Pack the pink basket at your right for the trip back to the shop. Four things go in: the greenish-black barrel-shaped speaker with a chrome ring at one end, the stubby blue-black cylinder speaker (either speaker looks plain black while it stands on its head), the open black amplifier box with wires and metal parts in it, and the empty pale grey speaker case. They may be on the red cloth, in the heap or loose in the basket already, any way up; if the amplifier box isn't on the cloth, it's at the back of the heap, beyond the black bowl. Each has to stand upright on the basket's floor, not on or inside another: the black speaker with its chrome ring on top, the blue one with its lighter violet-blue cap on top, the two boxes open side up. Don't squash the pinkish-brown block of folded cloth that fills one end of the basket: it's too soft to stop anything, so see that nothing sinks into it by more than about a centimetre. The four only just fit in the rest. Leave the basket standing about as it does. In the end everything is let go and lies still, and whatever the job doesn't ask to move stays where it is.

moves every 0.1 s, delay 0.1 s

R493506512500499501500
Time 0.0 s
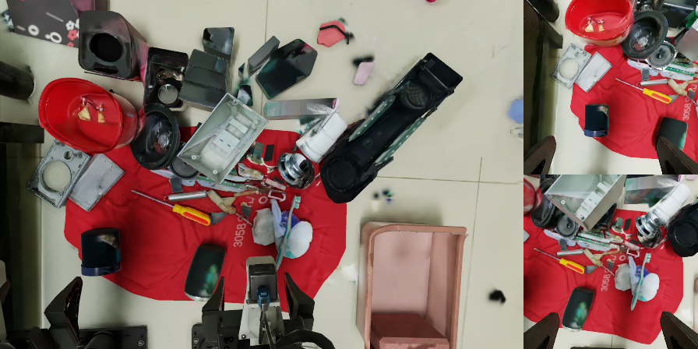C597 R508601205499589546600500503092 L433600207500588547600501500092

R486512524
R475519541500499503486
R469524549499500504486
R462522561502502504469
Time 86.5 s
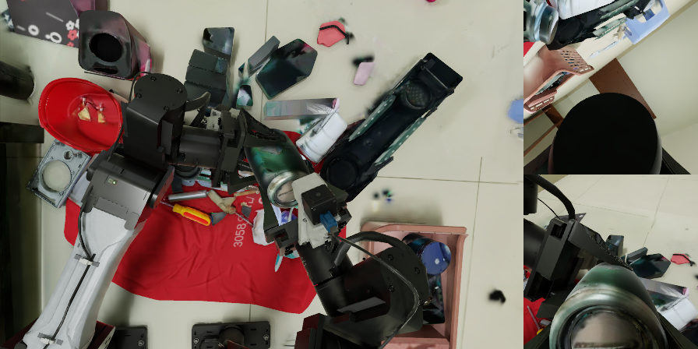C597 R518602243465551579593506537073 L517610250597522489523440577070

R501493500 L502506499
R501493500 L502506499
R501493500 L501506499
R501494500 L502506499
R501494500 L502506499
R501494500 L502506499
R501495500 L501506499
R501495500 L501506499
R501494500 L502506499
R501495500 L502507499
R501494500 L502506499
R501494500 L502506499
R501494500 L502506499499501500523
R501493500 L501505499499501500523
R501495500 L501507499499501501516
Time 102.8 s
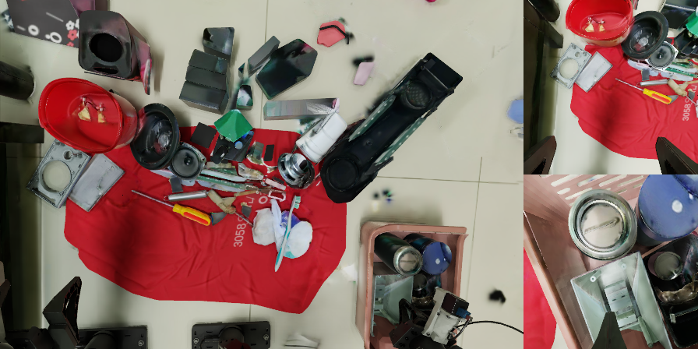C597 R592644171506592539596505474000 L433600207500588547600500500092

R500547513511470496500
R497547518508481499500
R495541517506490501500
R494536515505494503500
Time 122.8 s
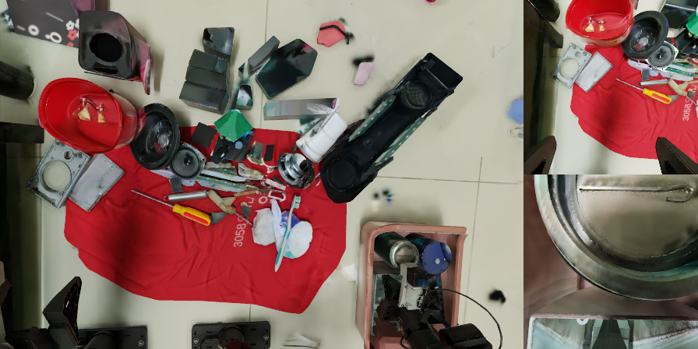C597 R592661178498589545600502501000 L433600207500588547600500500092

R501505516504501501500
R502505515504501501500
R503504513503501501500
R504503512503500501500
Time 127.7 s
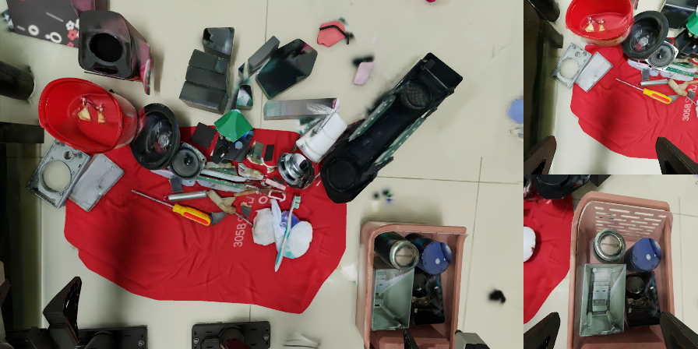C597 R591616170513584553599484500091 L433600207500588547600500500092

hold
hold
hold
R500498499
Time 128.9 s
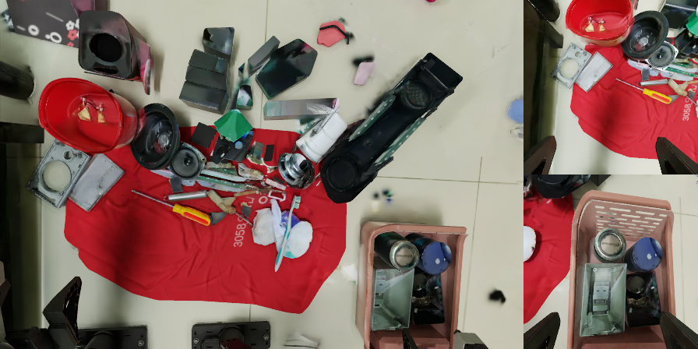C597 R591616170513584553599485500091 L433600207500588547600500500092

hold
hold
hold
hold
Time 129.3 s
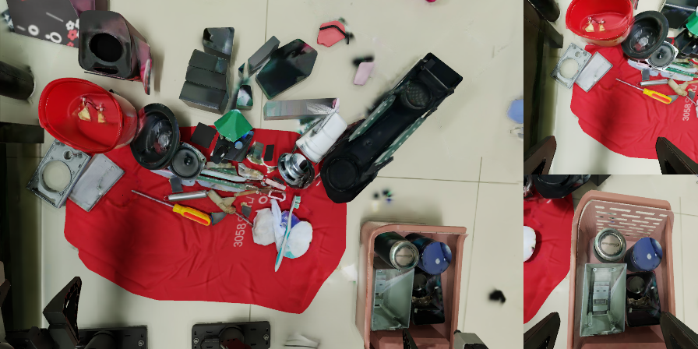C597 R591616170513584553599485500091 L433600207500588547600500500092

done
